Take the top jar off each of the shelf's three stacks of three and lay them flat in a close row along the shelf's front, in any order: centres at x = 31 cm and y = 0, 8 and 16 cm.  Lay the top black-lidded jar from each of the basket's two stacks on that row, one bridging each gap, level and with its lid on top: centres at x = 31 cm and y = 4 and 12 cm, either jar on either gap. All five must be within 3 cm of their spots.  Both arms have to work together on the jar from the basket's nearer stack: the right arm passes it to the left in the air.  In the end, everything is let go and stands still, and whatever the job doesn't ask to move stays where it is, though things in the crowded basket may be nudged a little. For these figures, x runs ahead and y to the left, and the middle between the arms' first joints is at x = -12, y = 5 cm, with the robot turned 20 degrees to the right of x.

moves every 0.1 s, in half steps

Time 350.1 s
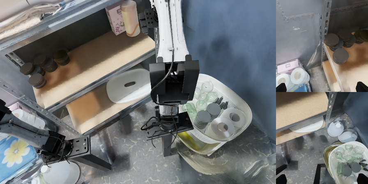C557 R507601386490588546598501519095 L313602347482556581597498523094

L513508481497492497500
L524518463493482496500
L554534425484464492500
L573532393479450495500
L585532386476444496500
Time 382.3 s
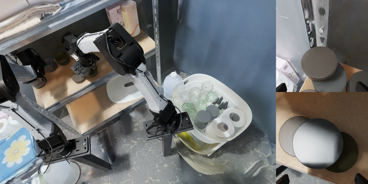C557 R412656393466590527562501578088 L328647399424539553557501582094

R669446492490532489500
R679466488485536486500
R680478482481540487500
R680496482478546488500
R678506482476550490500
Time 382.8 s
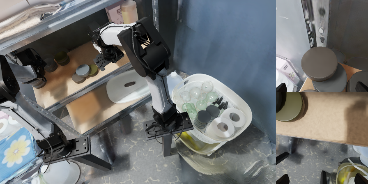C557 R447652392479594525579502561088 L328647399424539553557501582094

R674524483471556491500
R669534484469560492500
R667544483469564494500
R666548483468566496500
R664546482468568496500 L495504503
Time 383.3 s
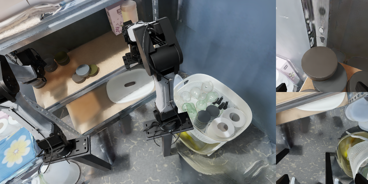C557 R482661392492599513597505524088 L328647399424539552557501582094

R661546484470568496500 L490508506
R657552476468566498500 L480516513
R653562467464564497500 L470526521
R649564452463562499500 L466534528
R643562442465560501500 L465540532
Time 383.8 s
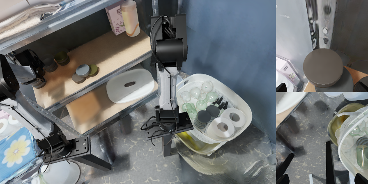C557 R515672390495600499598504479088 L323650400424539552556501583094

R638558428465558501500 L469532533
R634558419467556502500 L473524532
R628558405466552504500 L473522532
R624556396468550504500 L476522531
R620558386468548504500 L476526529
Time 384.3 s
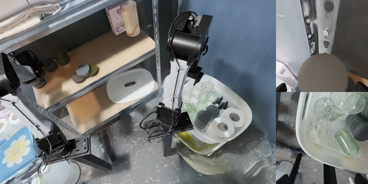C557 R543684375488598485580501441088 L318653404424539552557500582094

R619558382468544504500 L477526527
R609560388472540505500 L481524524
R607560397474536504500 L484520521
R590568416479526503500 L490518516
R574578428483518502500 L492516514
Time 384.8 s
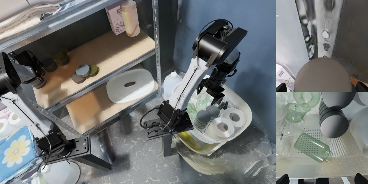C557 R564698356478595477559494419088 L316654406424539552557500582094

R548586442485508502500 L495516513
R532590455489502501500 L495516513
R522574471492498500500 L495518513
R518556478494496499500 L495518513
R516528486495496497500 L498516510
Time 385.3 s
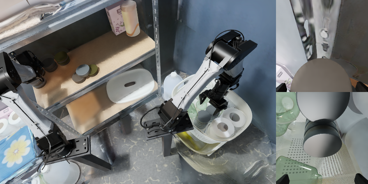C557 R568714350476594475557492418088 L315656407424539552557501582094

R512510487 L499508504
R508502486494500500500
R502500484493500502500 L500496502
R500498484493500504500
R498498483493500504500
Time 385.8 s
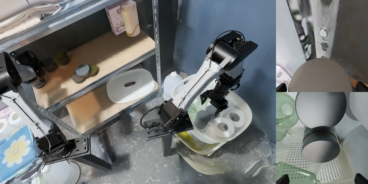C557 R571715350479595475557492418088 L315656407424539553557501582094

R494498482493500504500
R489498485492500506500
R488498489494500507500
R491498494497500505500
R497498497
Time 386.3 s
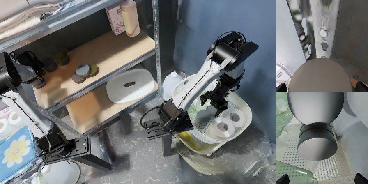C557 R570715348476593472557490419088 L315656407424539553557501582094

hold
hold
hold
hold
L500500500498500500460
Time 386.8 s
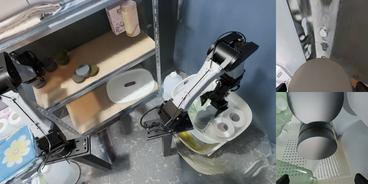C557 R570715348476593472557490419088 L315656407424539553557501582085

L500500500498500500460
L500502500498500500460
L500500500498500500460
L500500500498500500460
hold
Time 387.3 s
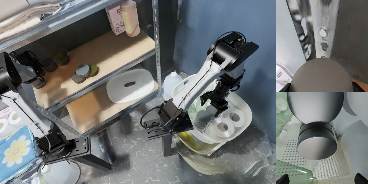C557 R570715348476593472557490419088 L315656407424539553557501582078

hold
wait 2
L502496499
L504490499
L507472498
L512454495
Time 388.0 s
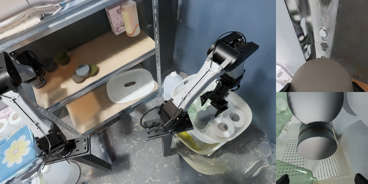C557 R570715348476593472557490419088 L315656407425540552557502582078

L536442489500510500490
L558432484504518501490
L591440474506532501490
L619460473506546501490
L637476473504556501490
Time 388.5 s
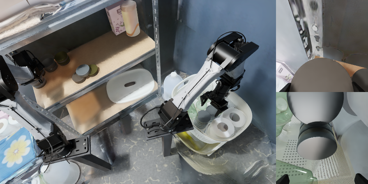C557 R570715348476593472557490419088 L325650401431543559566502575078

L637474480508560502490
L634470479512560503490
L632470478515560504490
R500510502 L626486466514560503490
R498520501 L620502459514560503490
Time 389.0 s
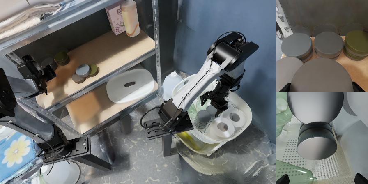C557 R570715348476593472557490419088 L351652391459546579589501546078

R498544501 L612518448514560502490
R496562499 L607526445516560502490
R498566501 L592526456518560503490
R501560502 L574524469519558505490
R505548505 L553518493521552505490
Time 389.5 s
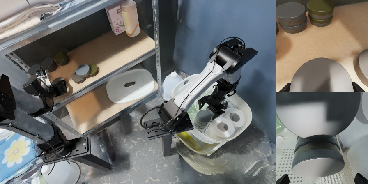C557 R568725347474592471558491419088 L367664380486547587598497518078

R507542506501500494500 L547522504519548505490
R501532504 L541508510519534507490
R498524501 L538500512517524506490
R498514500 L533502507512516503490
R498510500 L529504501508510500490
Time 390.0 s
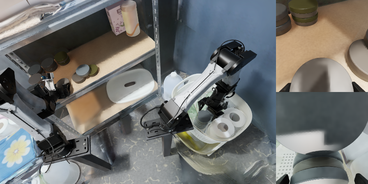C557 R569730348476593472557490419088 L371669382499541591600499501078

R496508499 L526502496504508499490
R496506499 L524502494502508499490
R494506499 L522502493501506496490
R494506499 L520502493501506496490
R494504499 L520502493501506496490
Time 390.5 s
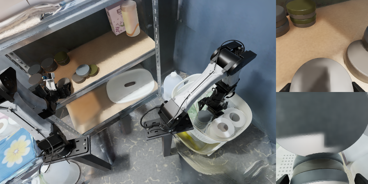C557 R569731348477593473557490419088 L372669382500540592600500500078

R494504499 L520502493501506496490
R494502499 L518502492
R494502499 L512502495
R495500497 L507502498
R497500497
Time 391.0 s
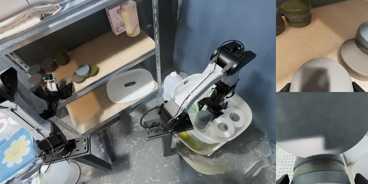C557 R569731348477593473557490419088 L374669381503539592600499497078

R497498497
hold
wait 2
R499498498500500500460
R499498498500500500460
R500498500500500500460
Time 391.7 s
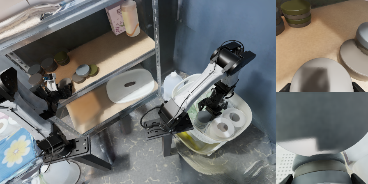C557 R568732347476593472557490419076 L374669381503539592600499497078

R505498503500500500460
R507498504500500498460
R507498504
R505498503
R508492502
R508486502
R510464502 L500502498498500500514
R512442503 L500502498498500500510
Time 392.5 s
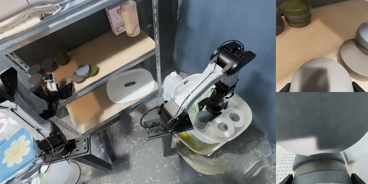C557 R568731347476593472557490419076 L374669381503539592600498497083

R511406507 L500502498498500500508
R508378510
R493356513 L496480501
R478346513 L496466499
R454342517497498505490 L500436492
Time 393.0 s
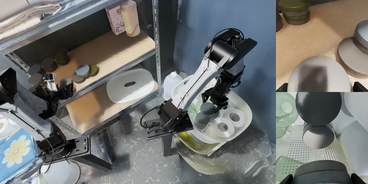C557 R570708351480594473557489419076 L375668381504540591600497497087

R437342521496498507490 L503414486
R408358530496496509490 L526414470500502502508
R383374538496492509490 L546430456492502500508
R360396545495490511490 L580456444485506496505
R351408550498490510490 L598474439481506495500
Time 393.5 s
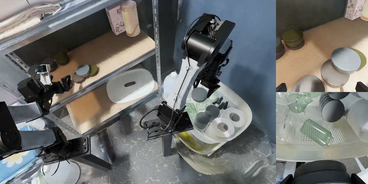C557 R554684361484594470566488426076 L385645376508532594600502491094

R348414552498492510490 L620500442479510495500
R350416552498494508490 L631518449479510495500
R350420546498494508490 L631536457480510497500
R354422547499496506490 L621538465486506498500
R353426543501496504490 L612534475498502500500
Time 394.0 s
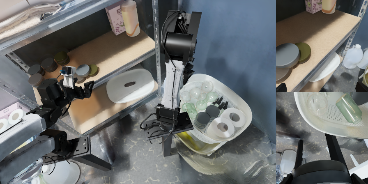C557 R525671373487593466576488436076 L420647366531540586594499467094

R350432536501496504490 L613526486506502500500
R345440524499496504490 L606514498517500496500
R343446517499496504490 L599500509525500490500
R339456508499494504490 L595484516531500483500
R337466501499494504490 L604468521537502477500
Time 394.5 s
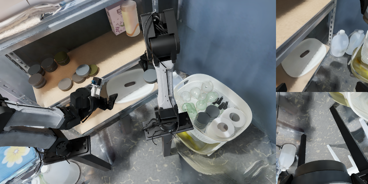C557 R497663379491594467584489446076 L442662359539548579589503454094

R342476494497494503490 L592456522536502474500
R349486492495496503490 L580444527534500472500
R386490493493500502490 L549428533530494471500
R417492493493504502490 L527432532525492475500
R458492495495506503490 L510446525519492482500
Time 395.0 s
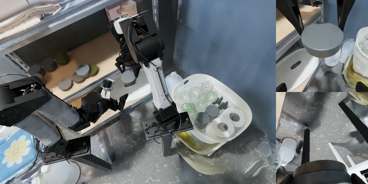C557 R468661379494594466589489455076 L456662359547536580586502449094

R483492496495508503490 L505460522513492489500
R493492496495506503490 L501468519511492490500
R493492496497504503490 L502472517510492492500
R494492499 L500476515508494494500
R494494499 L499486510505496497500
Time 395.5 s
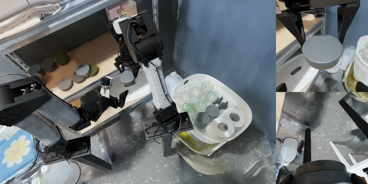C557 R467660379494594465587488453076 L456658361547530583587500451094

R494494499 L499494506
R496496499
R498496500
hold
hold
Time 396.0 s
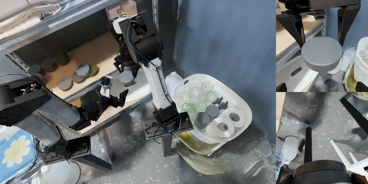C557 R466660378492593465587489452076 L456658361546529584587500451094

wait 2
L505500505
L509500513
L521502532
L525508546
L525518548497502505500
L522520541494504507500
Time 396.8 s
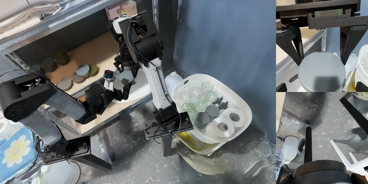C557 R466660378492593464587489452076 L461655369546526585588499453094

L519522532494504507500
L516522527494504507500
L512524518496504507500
L505526512494504509500
L501524504496504507500
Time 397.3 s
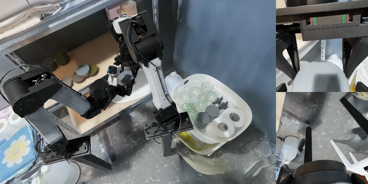C557 R466660378492593464587489452076 L464655374546527585588499453094

L500520502496502507500
L498520500496502507500
L498516500497502505500
L500516500497502505500
L500516500497502505500
L498514500497502505500
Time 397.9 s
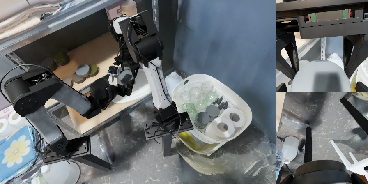C557 R466660378492593464587489452076 L464657374546528584588500452094

L498512500
L498506500
hold
hold
hold
hold
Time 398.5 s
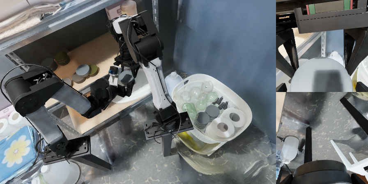C557 R466660378492593464587489452076 L464658374546530584587500451094

L500500500500500500460
L500500500500500500460
L500500500500500500460
L500500500500500500460
L500500500500500500460
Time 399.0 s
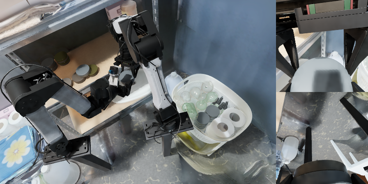C557 R466660378492593464587489452076 L464658374546530584587500452077

hold
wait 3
R500500502500500500520
R500500502500500500520
R500500502500500500518
hold
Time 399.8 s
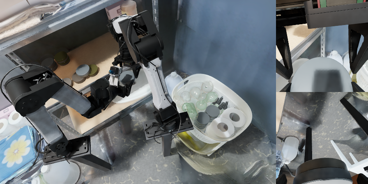C557 R466659379492593465587489452094 L464658374547531583587500451077

hold
L500496500
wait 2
R505498505 L487494493
R509494513 L475492485
R526484527506500500500 L438484476500496498490
R546480539511498497500 L410468473503494495490
R570478534526496494500 L378456483506488493490
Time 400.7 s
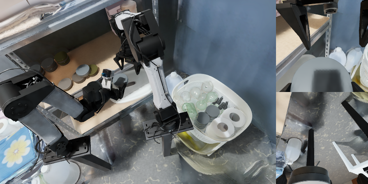C557 R470657383491595469586492450094 L453658371543532585589501455077

R583470532541494492500 L362458491505486495490
R573474521543492493500 L352468497502486499490
R554484522539492493500 L353476495500488500490
R529504524524492494500 L363488496495490503490
R513518520514494495500 L371500496493494504490
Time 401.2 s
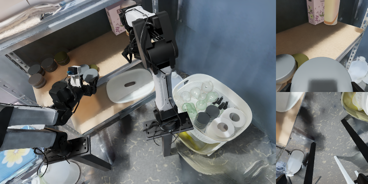C557 R481650385494599488587500450094 L417647374524525594597500475077

R506520516507494496500 L384512503489496503490
R503518511505496497500 L391520507487498501490
R504516507505496497500 L406518521492498500490
R504516507 L412506537498498500490
R503512505 L419498549504496499490
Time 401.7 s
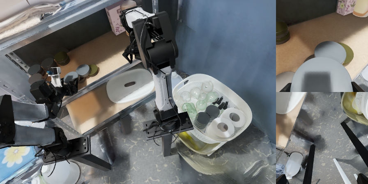C557 R482652386495599490587500451094 L390654378510535593599497490077

R500506506 L418488553510494501490
R501504504 L445496544514498503490
L469508531515500504490
L502520517514504503490
L513518512515504504490
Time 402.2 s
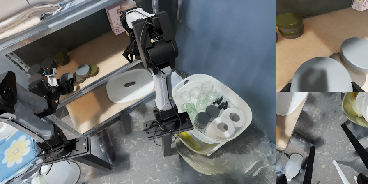C557 R482652387495600492588500452094 L380662384506536593600496495077

L518506511517504504490
L520504509514502503490
L521504505508502502490
L518508501
L513506497
